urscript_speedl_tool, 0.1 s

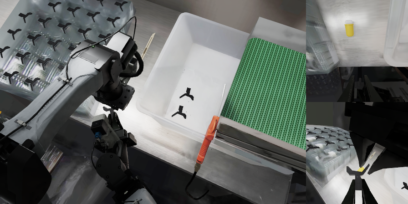R -117 667 237, -16 13 98, 95 -26 19, 13. L -109 653 277, 0 100 5, 89 3 -45, 19. Camera 781, 0 92 39, 100 0 0

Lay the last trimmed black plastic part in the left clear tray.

speedl(in_tool([0.000, 0.000, 0.000, 0.00, 0.00, 0.00]), a=5) # right
rq_move(236) # right
speedl(in_tool([0.000, 0.000, 0.000, 0.00, 0.00, 0.00]), a=5) # left
rq_move(239) # left
